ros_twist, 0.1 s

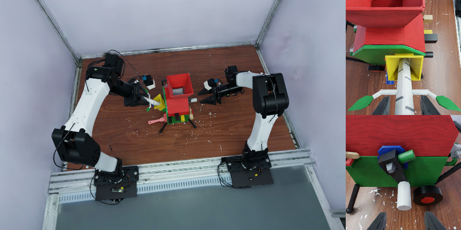R 320 -128 95, -4 94 -34, 100 4 0, 42. L 255 134 232, 4 -64 -77, -100 -5 -1, 34. Camera -199 45 936, 46 -2 -89, -9 -100 -2

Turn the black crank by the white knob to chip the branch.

right_twist: {linear: {x: -0.011, y: 0.067, z: -0.029}, angular: {x: 0.00, y: 0.03, z: 0.01}}
right_gripper: {position: 0.042}
left_twist: {linear: {x: 0.005, y: 0.050, z: 0.064}, angular: {x: -0.01, y: -0.04, z: 0.02}}
left_gripper: {position: 0.034}
